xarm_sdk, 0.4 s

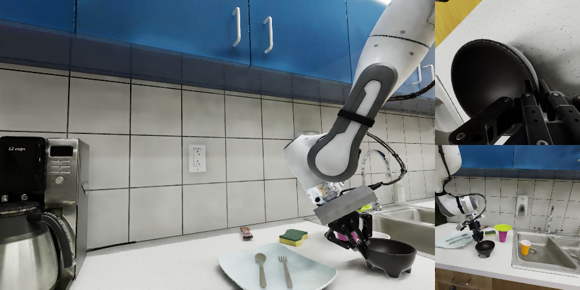R 432 -110 175, -25 -44 -87, 43 75 -50, 12. Camera 14 457 417, 93 -35 8, -35 -94 -2
arm.set_servo_cartesian([432.3, -110.3, 174.7, -149.9, 0.1, 150.1])
arm.set_gripper_position(119)

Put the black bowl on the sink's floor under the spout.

arm.set_servo_cartesian([420.6, -147.9, 204.5, -149.7, -0.1, 155.5])
arm.set_gripper_position(0)
